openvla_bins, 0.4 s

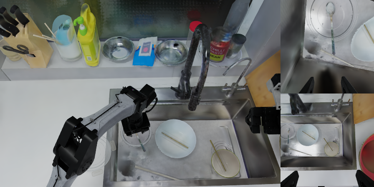R 353 73 611, -1 9 100, 100 -1 2, 95. L -15 163 902, 4 62 78, 96 -24 14, 45. Camera 858, 0 -54 -84

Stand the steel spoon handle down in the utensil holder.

128 128 128 128 128 128 255 138 144 164 122 130 124 112
